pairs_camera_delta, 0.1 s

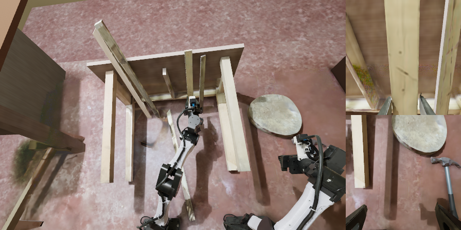R 494 177 771, 12 -10 99, 99 -9 -12, 92. L 100 -94 1030, -8 -92 38, 99 -11 -6, 33. Camera 1150, -14 -39 -91

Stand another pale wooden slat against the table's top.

R: position x=+0 y=+0 z=+0 rotation rx=+0.1 ry=+0.0 rz=+0.0 | L: position x=-3 y=-17 z=+5 rotation rx=+2.5 ry=-0.7 rz=+1.4 grip=-33
